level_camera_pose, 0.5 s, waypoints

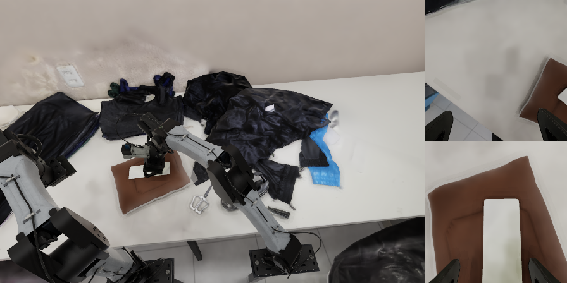R -262 745 407, -54 83 -11, -13 5 99, 74. L -494 625 291, -23 95 22, 69 0 72, 89. Camera 837, -2 82 57, 100 3 0
R434686352446583489487505599074 L377656323477595522569500572089

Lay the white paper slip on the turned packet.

R453663340444582491487502599075 L377656323477595522569500572090
